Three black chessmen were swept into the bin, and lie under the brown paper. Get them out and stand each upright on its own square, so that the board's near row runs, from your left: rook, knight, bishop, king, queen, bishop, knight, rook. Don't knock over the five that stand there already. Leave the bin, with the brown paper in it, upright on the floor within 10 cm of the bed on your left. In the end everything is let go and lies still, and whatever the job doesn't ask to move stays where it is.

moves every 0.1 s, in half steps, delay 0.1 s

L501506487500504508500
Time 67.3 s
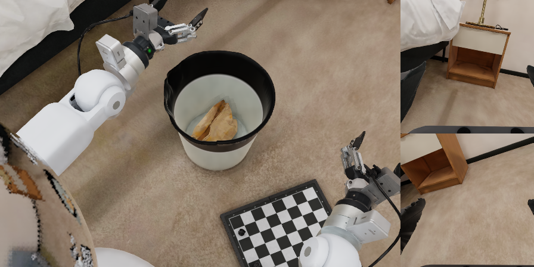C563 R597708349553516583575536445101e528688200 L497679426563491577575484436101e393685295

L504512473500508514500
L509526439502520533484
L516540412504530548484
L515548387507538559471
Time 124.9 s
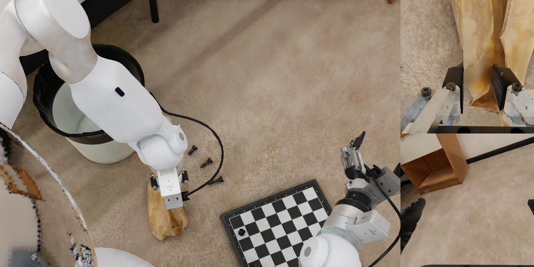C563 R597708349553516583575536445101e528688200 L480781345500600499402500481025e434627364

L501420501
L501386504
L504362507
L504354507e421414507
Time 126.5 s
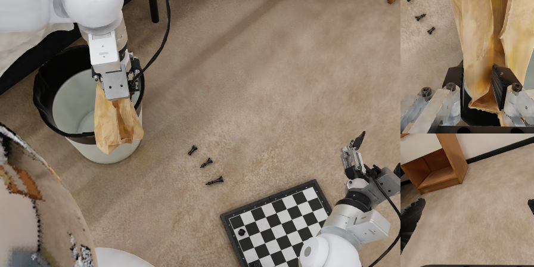C563 R597708349553516583575536445101e528688200 L456700373500600498401500483025e374600348

L414510620
L416524619
L426568593
L436606569
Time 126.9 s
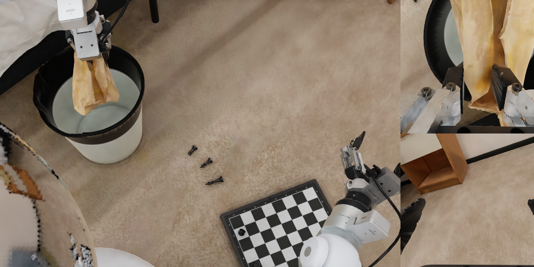C563 R597708349553516583575536445101e528688200 L442703396502600499402502482025e371602346

L457634530
L469644509e553512540
L477650495497500506490e560526542
L481654490
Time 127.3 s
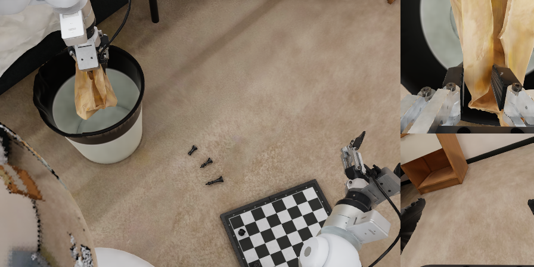C563 R597708349553516583575536445101e528688200 L437728404503600500402503480025e380602353

L483650492
L480644492497502506490
L479624493
L479604496e551562513
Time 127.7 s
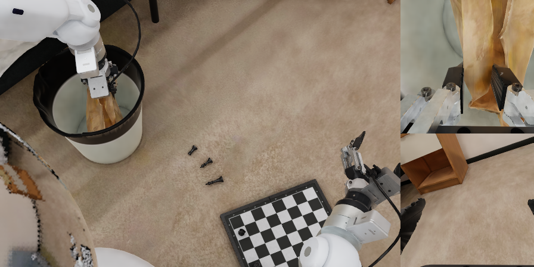C563 R597708349553516583575536445101e528688200 L437755403503600499402503481025e395610360

L483580497e534554505
L491564497
L493556499
L496556499
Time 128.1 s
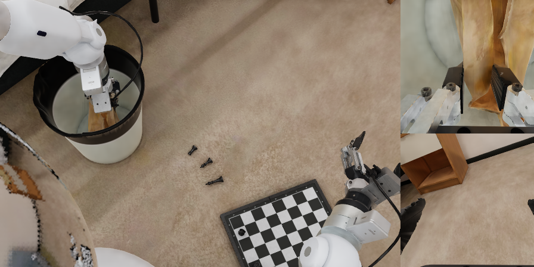C563 R597708349553516583575536445101e528688200 L435770403501600498402501481025e403620362

L494546497
L496534499
L501516501501500501518
L507506504500500500518
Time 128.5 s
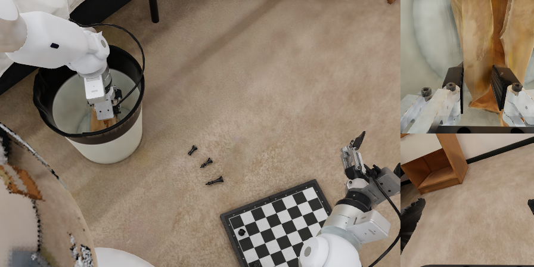C563 R597708349553516583575536445101e528688200 L435778403501600498402501481025e408626362

L507500504500500500516
L503498503500500500507
hold
hold
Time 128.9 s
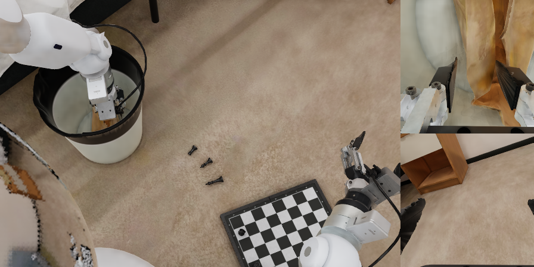C563 R597708349553516583575536445101e528688200 L436779403501600498402501481041e409627362

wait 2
L500482500
L499466501
L499426501
L497394500
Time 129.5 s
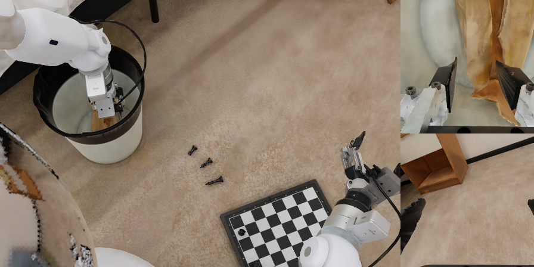C563 R597708349553516583575536445101e528688200 L436774403500600498402500481042e405623362

L500370492504490493500
L498362482508482486500
L494364466514466472500e327446408
L498368462516452460500
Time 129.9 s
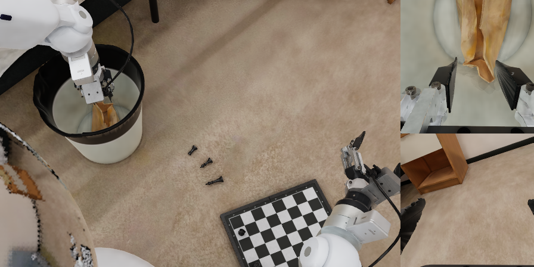C563 R597708349553516583575536445101e528688200 L433750401506600503404506471042e385609355

L494366463512468470500
L500360475508490483500
L532362487508502489500
L548374485508504491500
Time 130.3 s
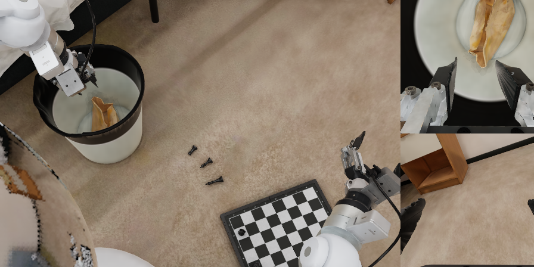C563 R597708349553516583575536445101e528688200 L431724394519597512413523456042e359605334

L584412465504502490496e490492487
L611444449498498487500e513488518
L621488427490500487493
L622510426486498486495
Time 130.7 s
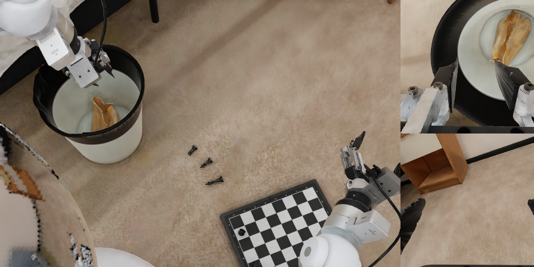C563 R597708349553516583575536445101e528688200 L448709387527596513416530454038e357605331

L621528427486494486493
L618540427484494488495
L611556426484490485500
L606566430486484480500
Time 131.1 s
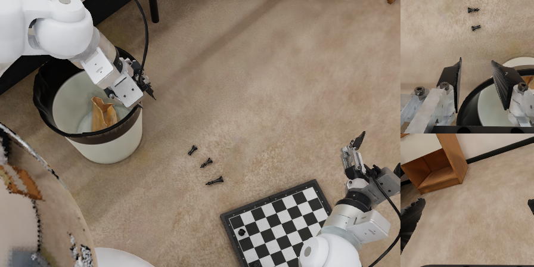C563 R597708349553516583575536445101e528688200 L474713374537593506423535446032e367606342

L594582429486478478500
L588592432485474475500
L575606437484468473500e566562539
L571614438483464472500e568584530
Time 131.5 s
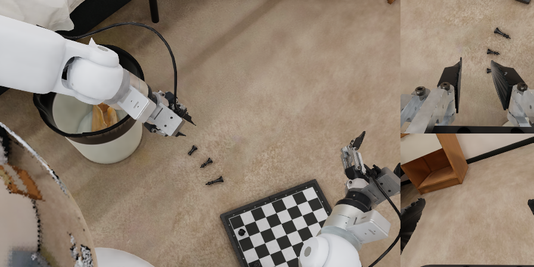C563 R597708349553516583575536445101e528688200 L496726364555583507443544430031e380612352

L549630444477456472500
L529642450473452471500
L500646469468446469500
L483646478464444468500
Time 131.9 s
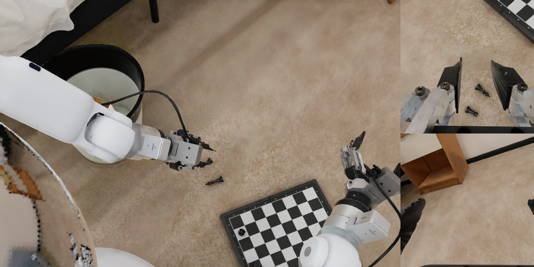C563 R597708349553516583575536445101e528688200 L508748356570569516481540410031e393630355

L480632489464450471500
L486616492466456469500e520614445
L499584501470468471500e515594445
L499570501473476474500
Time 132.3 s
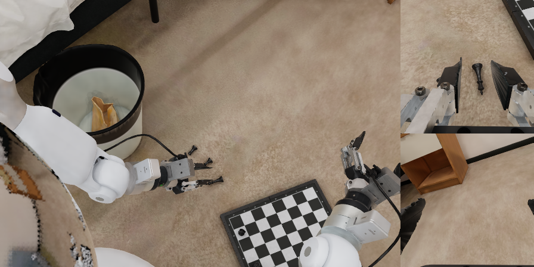C563 R597708349553516583575536445101e528688200 L508769354579556525520515403031e399651348

L500544508483484480500
L499530504489492489500
L499516501496496496500
L499506504e494510489
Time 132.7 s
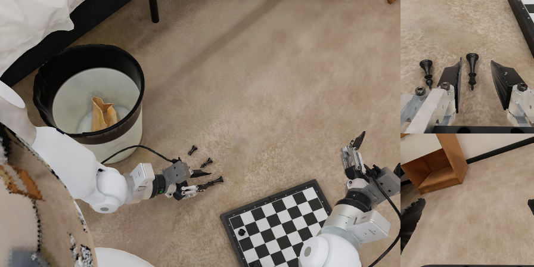C563 R597708349553516583575536445101e528688200 L508777355583549526530500405031e401661342

Le491506492
hold
L497502497
L497502497
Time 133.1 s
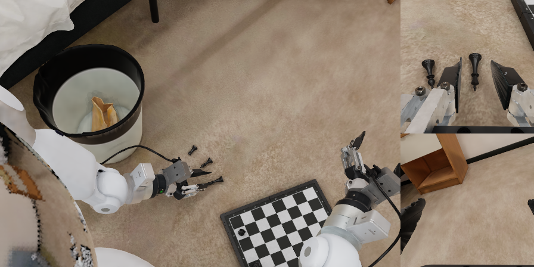C563 R597708349553516583575536445101e528688200 L508777355583549527531500405031e401662341

L499502496
L499502499
hold
hold
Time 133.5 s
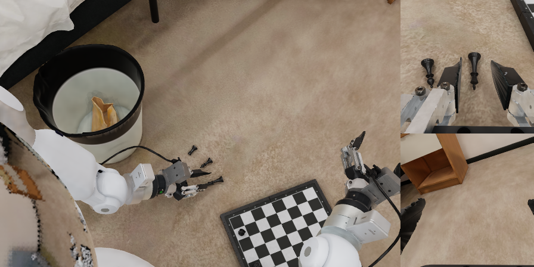C563 R597708349553516583575536445101e528688200 L508777355583549527531500405031e401662341

hold
L506512503500502500495
L511522505500504500495
L514530508500502500494
L513532510
L509524508e505526474
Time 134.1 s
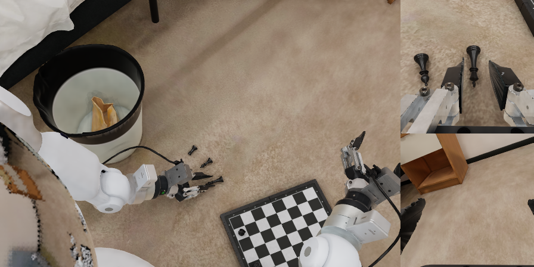C563 R597708349553516583575536445101e528688200 L510782355583550525529500404026e403665339

L501516504e495522476
L497510506
L500508503
L504504501500500500475
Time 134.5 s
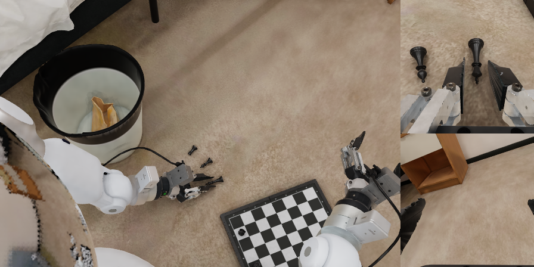C563 R597708349553516583575536445101e528688200 L510785356583549525529500404025e404668336

L501500501500500500475
L500500500500500500484
L500500500499500499491
L500500500499500499491
